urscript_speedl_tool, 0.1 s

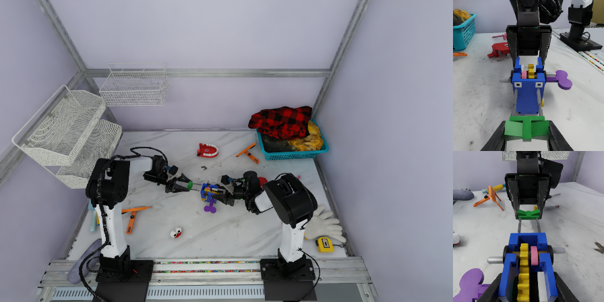R -47 802 401, -95 25 19, 20 2 98, 47. L -169 798 427, 95 26 -19, -19 -2 -98, 39. Camera 883, 0 79 62, 100 -1 0

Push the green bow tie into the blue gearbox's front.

speedl(in_tool([0.002, 0.003, 0.001, 0.00, 0.00, 0.00]), a=5) # right
rq_move(255) # right
speedl(in_tool([-0.004, 0.006, 0.009, 0.00, 0.00, 0.00]), a=5) # left
rq_move(255) # left
